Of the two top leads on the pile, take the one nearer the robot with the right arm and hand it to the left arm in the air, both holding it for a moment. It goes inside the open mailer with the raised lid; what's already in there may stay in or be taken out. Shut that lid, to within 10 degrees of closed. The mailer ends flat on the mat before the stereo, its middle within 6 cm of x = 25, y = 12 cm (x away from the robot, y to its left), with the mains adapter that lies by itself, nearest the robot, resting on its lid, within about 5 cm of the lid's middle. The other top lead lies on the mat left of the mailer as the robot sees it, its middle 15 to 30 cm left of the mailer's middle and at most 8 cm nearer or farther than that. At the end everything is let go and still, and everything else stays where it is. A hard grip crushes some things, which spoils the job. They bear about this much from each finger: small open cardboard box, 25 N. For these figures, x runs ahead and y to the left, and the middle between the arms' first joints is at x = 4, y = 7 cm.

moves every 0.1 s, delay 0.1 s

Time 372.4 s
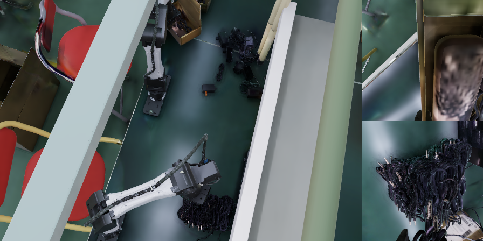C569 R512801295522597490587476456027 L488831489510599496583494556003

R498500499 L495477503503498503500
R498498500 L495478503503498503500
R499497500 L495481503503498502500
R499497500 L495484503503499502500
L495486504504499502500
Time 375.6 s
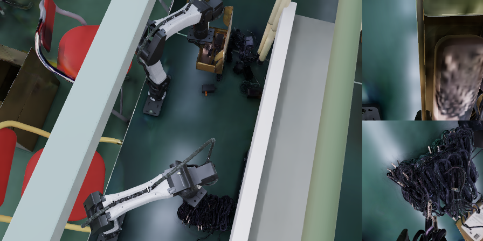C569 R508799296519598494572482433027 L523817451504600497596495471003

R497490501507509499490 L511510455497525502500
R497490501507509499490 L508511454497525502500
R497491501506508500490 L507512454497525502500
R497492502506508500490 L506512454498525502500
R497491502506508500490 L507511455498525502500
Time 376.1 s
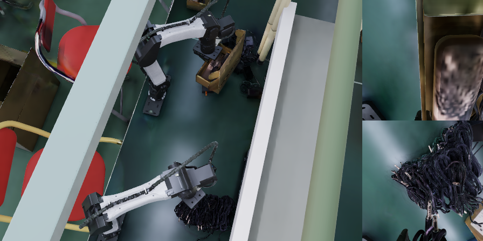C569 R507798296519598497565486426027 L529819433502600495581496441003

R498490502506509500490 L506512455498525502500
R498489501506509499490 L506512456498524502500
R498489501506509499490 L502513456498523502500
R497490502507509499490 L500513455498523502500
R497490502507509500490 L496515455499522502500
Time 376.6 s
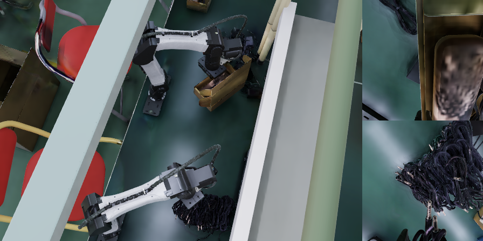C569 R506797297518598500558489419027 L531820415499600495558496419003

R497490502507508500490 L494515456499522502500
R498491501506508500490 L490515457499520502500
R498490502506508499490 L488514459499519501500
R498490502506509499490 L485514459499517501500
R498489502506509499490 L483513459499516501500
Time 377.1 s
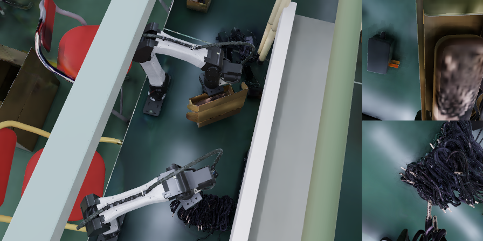C569 R505796297518598503550493414027 L528823398497600495531496405003

R497490502506509499490 L481513460499515501500
R498490501507509500490 L480514461499514502500
R498490501507508499490 L479514462499513502500
R498490501507508500490 L479514462500513502500
R498490502506508499490 L479515462500513502500
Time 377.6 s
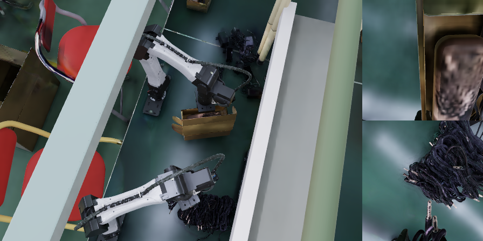C569 R504795297518598506542498409027 L521825381497600495508496400003

R497491503506508500490 L479517462500513502500
R497490502506508499490 L479518463501512503500
R497490502506509500490 L480518462501512503500
R498491502506509500490 L480517462501513502500
R498491502506509500490 L482515460501513501500
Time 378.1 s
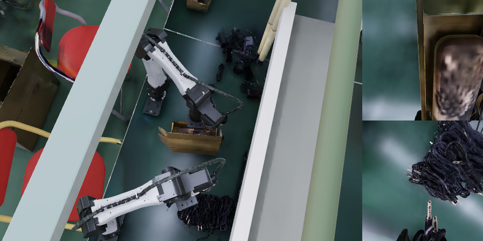C569 R502794298519598508533502406027 L512828367495600497488497401003

R498491502507508499490 L484515459500513500500
R498490501507508499490 L486518459499512500500
R497490501507508499490 L491526470499508501500
R498492502506508500490 L495532479500504501500
R498494503506508501490 L499530488501501500500
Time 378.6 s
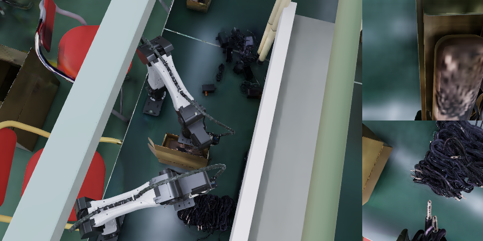C569 R502792298520597512524507403027 L506834354495600498473496404003

R497494502506509501490 L498529495503500500500
R497493502506509500490 L496523499503500501500
R497493501506509500490 L496518501503500501500
R497493501506508500490 L497515502503500501500
R497495501506508501490 L496514503503501501500
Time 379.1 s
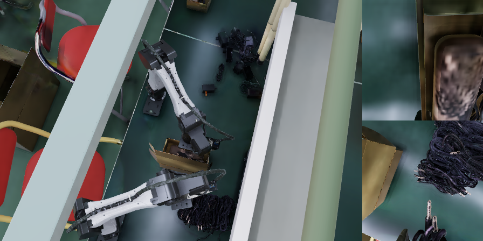C569 R501790299522597514515511402027 L507837351496600497474496404003

R497496501506508501490 L496514504504501501521
R496496502506508501490 L495514504504501502521
R496496502506508501490 L495513506504501502512
R496496502506508501490 L496510507504500502500
R497497501505508501490 L498490507
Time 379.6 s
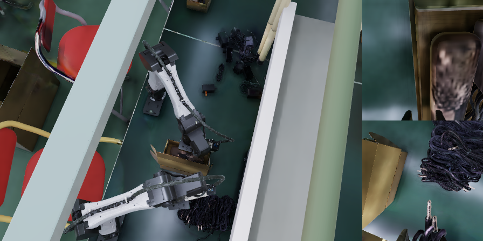C569 R500789299523596517506516402027 L506841352495600499473497404023

R498498501505507501490 L500472504500500500500
R498498501505507501490 L500457505
R499498502505507502490 L500446506492500499508
R499497503506507502490 L497443510486499500508
R499497503505505501490 L495458512488499501505
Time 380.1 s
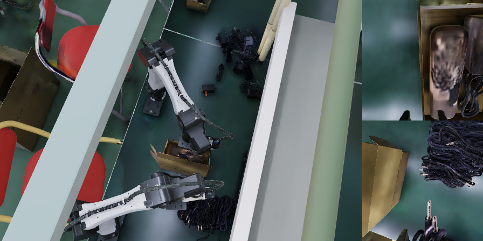C569 R499788300523595519498520402027 L506829352496600493474492404030

R502496511508505503490 L493461512485499502510
R504496520512505505490 L491463512482500503510
R508495532517505508490 L489458513478500503514
R513494542520505510490 L488454514475500503509
R514494549522504511490 L487455512474501503514
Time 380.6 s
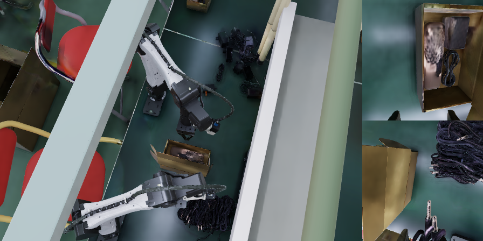C569 R500787306519594529489531406027 L505812357498595469478470407048

R513493552524503512490 L486457511474502503510
R513493551523503510490 L486455506475503504511
R515493550522502508490 L485452501476504504506
R513494540518502506490 L487460497481504504500
R513494537516501504490 L489454491482505503500
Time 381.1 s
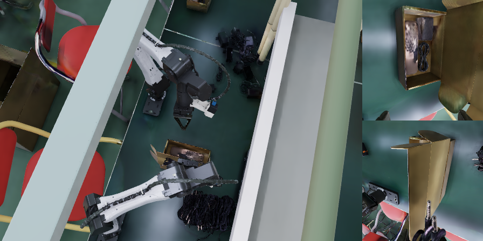C569 R503787322508587548480549415027 L503798360497583445483445418063

R514494535514500502490 L490449488483504502500
R515495538514499501490 L492444487482504502500
R517497541515499501490 L494458491486503502500
R517497540514499500490 L495475495491502502500
R516497537513499500490 L495487498495501502500
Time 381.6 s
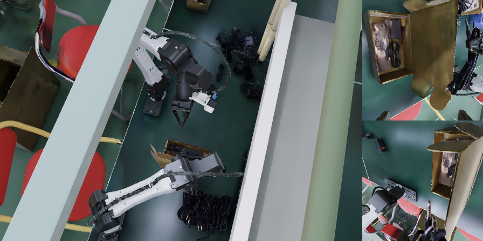C569 R506787333506581559478559422027 L501784357494574433482433428063

R513498527510499500490 L496489498496501501500
R512498523509499500490 L497488498495501500500
R511499521509499500490 L498488498495501499500
R510500521508498500490 L499489498496501499500
R509501520507498501490 L500491499497500498500
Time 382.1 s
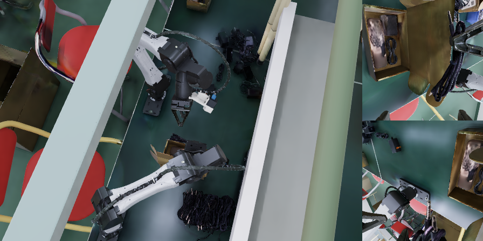C569 R509787341506575565478565427027 L500783356492573432483432429063

R508503519506498501490 L500494500
R508502518506498501490 L500498501
R508500517507498500490
R508500517507498500490
R507501514506498500490
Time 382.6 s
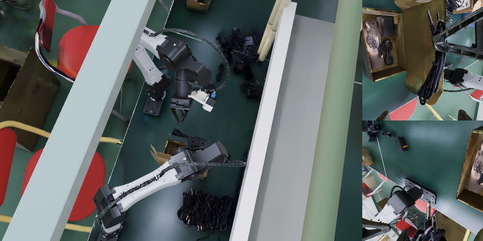C569 R510787344506573568478568430027 L500781356493572430482430430063

R505502511504498501490
R504503509503498501490
R504504508503498501490
R504503507503498501490
R504503507503498501490
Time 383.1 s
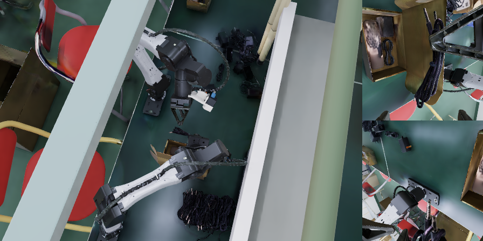C569 R511787346505571570478569431027 L500781356493572430482430430063

R503503506
R502500504
R501497502
R500497501
R500498501
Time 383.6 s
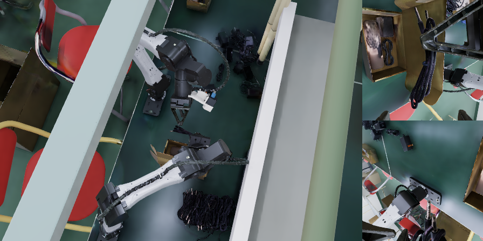C569 R511788347503570571478570432027 L500781356493571430482430430063

hold
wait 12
L499507493
L499513487
L499519481
L500519476
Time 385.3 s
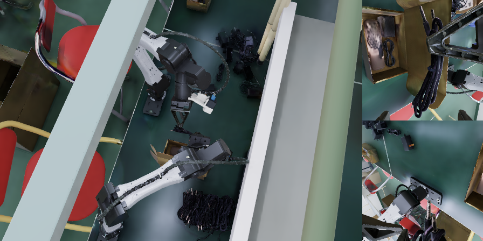C569 R511788347504570571478570432027 L499786354492573432483431429063

L502514478
L504510480
L506503486498499498500
L505501491
L503499494
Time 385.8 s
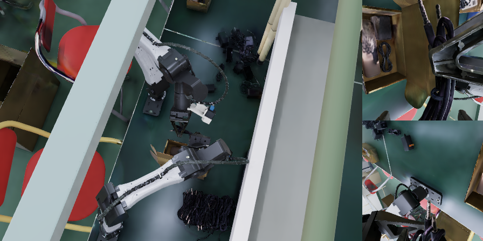C569 R511788347504570571478570432027 L500790349493572431483431430063

L501500496
L500500497500500500460
L499500497500500500460
L499501498500501500460
L499503501502500501475
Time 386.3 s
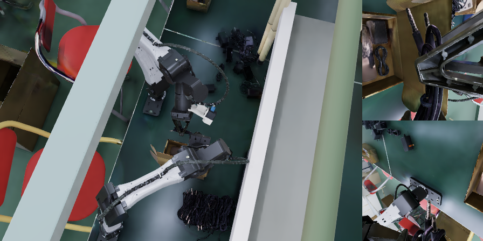C569 R511788348504570571479570432027 L500789347494570429481430432020

L499504502502500501480
L500504502502500501480
L499503502502500501480
L499503502
L499503502
L499502502
L499502502
L498502502
L498501502
L499502502
L499502502
R499499500500500500519 L499501502
R500499500500500500519
R500499500500500500518
L502494496497500498490
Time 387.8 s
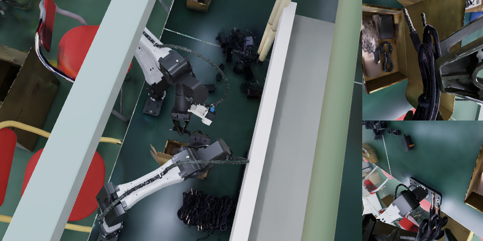C569 R511788348504570571479570432045 L499793349491575434484434427020

L503491494495500497490
L503491494495500497490
L503491494495500497490
L502492495495500498490
L501494497497500499490
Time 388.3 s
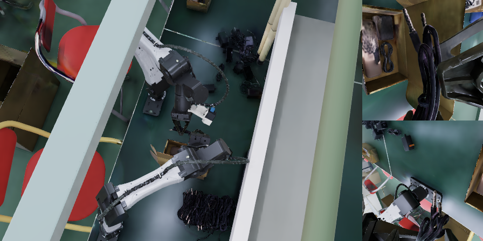C569 R511788348504570571479570432045 L500791348493573432483432429020

R499492490 L500497498
R499482480
R496478472498499498500
R493479466496498496500
R484490463491494492500 L500513499507501498490
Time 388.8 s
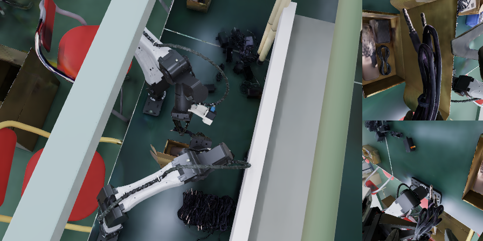C569 R513782341506571571479570432045 L500790348494572431483431430020

R478496461486492488500 L501527499515501496490
R477500459483490484500 L502539499521500494490
R477506456480490483500 L506545501525498492490
R479512454478490484500 L508546505527497490490
R482515454477491484500 L509548507528496490490
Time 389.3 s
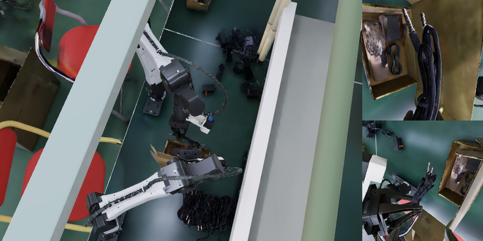C569 R505779327513579560499561421045 L499801345495584446476447419020

R483516455477491483500 L510549509529496490490
R483516456478490482500 L510549510529496490490
R486518461479489482495 L509549511526496490490
R490520467481487481495 L508548511523497491490
R496525477483485481488 L507547509517497492490
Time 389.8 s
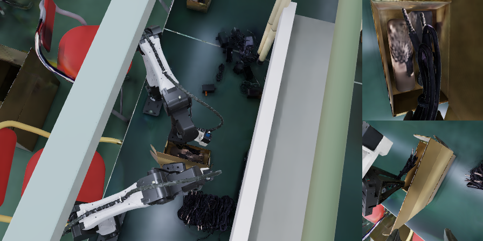C569 R496783313524586544521540411041 L499819345502596474472475407020

R500529484485484481491 L507546506512497494490
R504532493487482480484 L506543504507497495490
R507533499489481480489 L506540503505498496490
R508533504490479479483 L505532502503498496490
R509533507491479479488 L505527502503499496490
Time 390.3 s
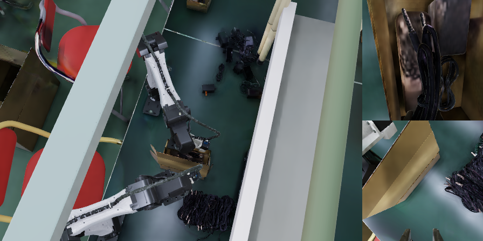C569 R493797309531587538547521414018 L500834345505598481473483405020

R509533508492479478482 L504518503503499496490
R509531509492479478488 L504511505503499497490
R511519506494485482500 L503508507504499497490
R512507504497491487500 L503508509505499498490
R512499502498496490500 L502508510506499498514
